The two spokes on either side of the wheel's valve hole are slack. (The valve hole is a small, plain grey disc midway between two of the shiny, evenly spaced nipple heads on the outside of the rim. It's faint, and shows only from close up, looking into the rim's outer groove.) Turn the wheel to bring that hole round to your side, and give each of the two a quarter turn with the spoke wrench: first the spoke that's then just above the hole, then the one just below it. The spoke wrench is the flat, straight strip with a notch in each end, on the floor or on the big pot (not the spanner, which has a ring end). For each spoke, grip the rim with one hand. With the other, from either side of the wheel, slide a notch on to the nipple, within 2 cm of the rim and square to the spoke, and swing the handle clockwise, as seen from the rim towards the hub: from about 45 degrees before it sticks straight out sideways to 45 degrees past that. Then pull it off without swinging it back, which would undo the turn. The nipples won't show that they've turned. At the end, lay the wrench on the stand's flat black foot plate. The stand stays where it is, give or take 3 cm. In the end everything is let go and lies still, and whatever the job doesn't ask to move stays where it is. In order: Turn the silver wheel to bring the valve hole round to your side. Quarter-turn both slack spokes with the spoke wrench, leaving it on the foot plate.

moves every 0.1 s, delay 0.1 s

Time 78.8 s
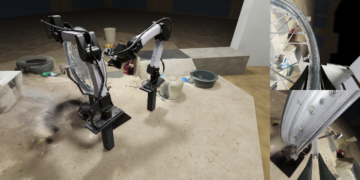C532 R452615511422546542516449585012 L393565546516507599489401509024

R499501497
R499499498
hold
R499498499
R499498499
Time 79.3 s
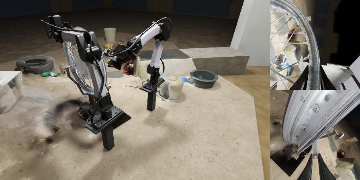C532 R452616510423548542514449585012 L393565546516507599489401509024

R499498500
R500497500
R500497500
R499497500
R499497499
R499497499
R503503502
R507510505
R513512510502498499490
R518513515505496497490
R519510516506494496490
R518510516506493495490
R519523514503497494490 L500500500500500500533
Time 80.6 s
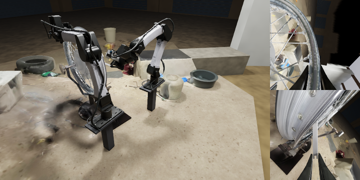C532 R457619515422548540510446584012 L393565546516507599489401509024

R520536511499502494490 L500500500500500500533
R521546510496506494490 L499500500500500502518
R517536507495506496490 L497500500500499504500
R516537505493506497490 L497500501500499504500
R517541502492507497490 L498499501500499504500
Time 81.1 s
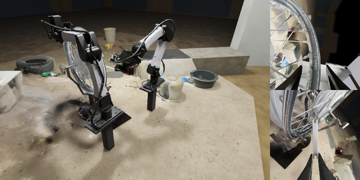C532 R463629519427553543511447584012 L393565546517507598487401509056

R520550502492507495490 L498500501500499503500
R516539501493506497490 L497501501
R516538500492506497490 L497502501
R516540498491507498490 L497502501
R519549499490507496490 L498502501
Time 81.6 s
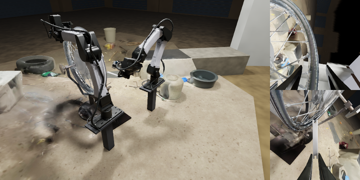C532 R467642519432559544515453587012 L393564546517507598490401509056

R517538500492506497490 L498502501
R518537500492506496490 L494500494
R518540497491506496490 L490498487
R521549498491507495490 L487496482
R519538500493506495490 L491495485
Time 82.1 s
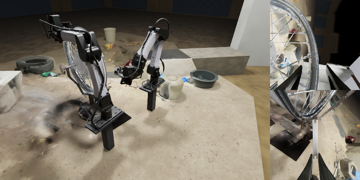C532 R472658517439567542520462590012 L390564543514508599489401509056

R519537499493506495490 L495492484
R518539496491506495490 L496492482501503500500
R522547497491507493490 L493490478
R521536501493506493490 L497491483
R520536499492506493490 L499490483501503501500
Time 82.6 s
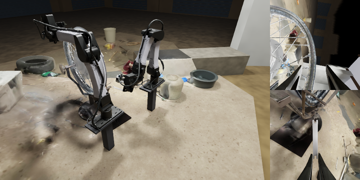C532 R476671515446574539524470592012 L385563538513508599488401509056

R517539494491507494490 L499490482501504501500
R521547494491507491490 L495488477501503501500
R520535499494506492490 L497489482502503502500
R517533496492506492490 L502493490501503501500
R512536492491506493490 L506496496501504501500
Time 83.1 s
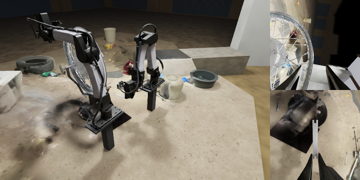C532 R479685511454583533531480593012 L382560532514508599488401509056

R512544490490507491490 L506496497501503501500
R510532493493506492490 L505497497
R504530490492506493490 L504497497
R498533488490507495490 L504497497
R497540486490507494490 L502498498
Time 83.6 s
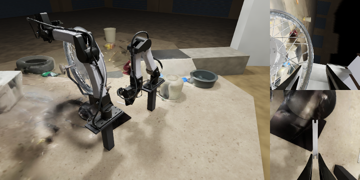C532 R479700505462589525535488593012 L383560531516507598488401509056

R503530493493505493490 L502498498
R499528494493505494490 L501498498
R493528493492505495490 L501498499
R492531493493505495490
R496528495494504495490
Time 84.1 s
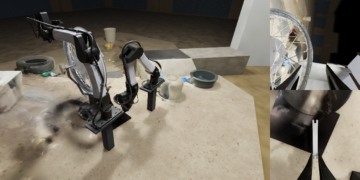C532 R475711501468593519541496591012 L383559531516507598489401509056

R501518498496502496490 L499502500
R505516501498501497490 L499502500
R508516503 L499502500
R508518504 L499502500
R509513505 L499502500
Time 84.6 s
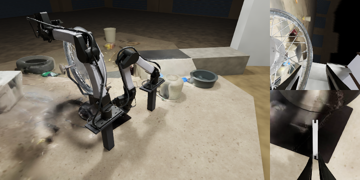C532 R472718499470594515543499590012 L383559531516507598489401508056

R508510504 L499502500
R507510504 L499502500
R507512504 L499502501
R508512505 L500502501
R508512505 L500502501
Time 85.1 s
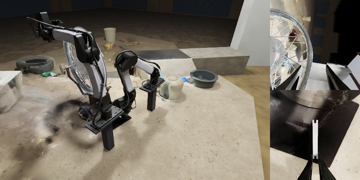C532 R473722499471594515543499590012 L383559531516507598489401508056

R508509504 L500502501
R508506505 L500502501
R508504505 L500502500
R507503504 L500502501
R508503505
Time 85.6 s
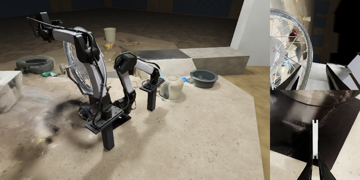C532 R473724499471594515543499590012 L383559531516507598489401509056

R508503505
R508503505
R508502505
R506502504
R503501502
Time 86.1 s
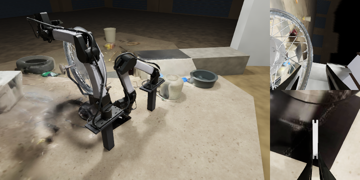C532 R474725500472595516543498590012 L383559531516507598489401509056

hold
hold
hold
R500500500500500500520
R500500500500500500520
R500500500500500500515
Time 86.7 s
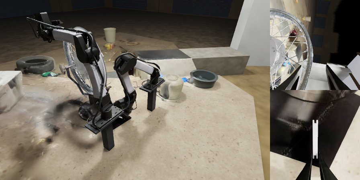C532 R474725500472595516543498590023 L383559531516507598489401509056

hold
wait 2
R503485499
R505470497
R503456493
R497450486497500504500
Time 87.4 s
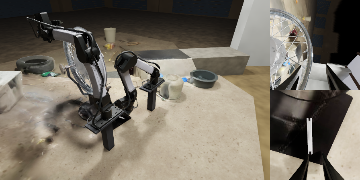C532 R479719503476595519544493590030 L383559531516507598489401509056

R492464485496500505500
R493480490497500504500
R497491495
R498493496
R497493495
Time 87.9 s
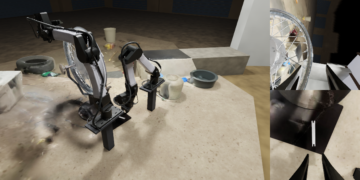C532 R477712500473595516545497589030 L383559531516507598489401509056

R496493495
R496493495
R496495497
R498497498
hold
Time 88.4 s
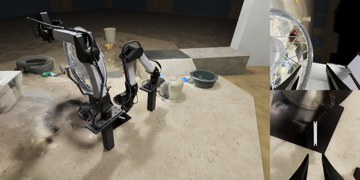C532 R477710499472595515544499590030 L383559531516507598489401509056

hold
hold
hold
hold
hold
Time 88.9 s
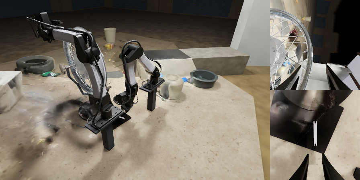C532 R477710499472595515544498590030 L383559531516507598489401509056

hold
hold
hold
hold
hold
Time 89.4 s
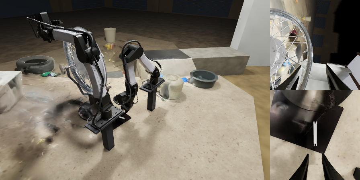C532 R477710499472595516544498590030 L383559531516507598489401509056

hold
hold
hold
hold
hold
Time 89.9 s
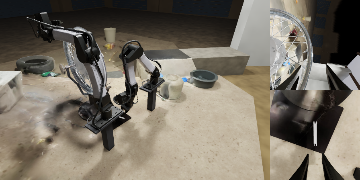C532 R477710499472595516544498590030 L383559531516507598489401509056

done
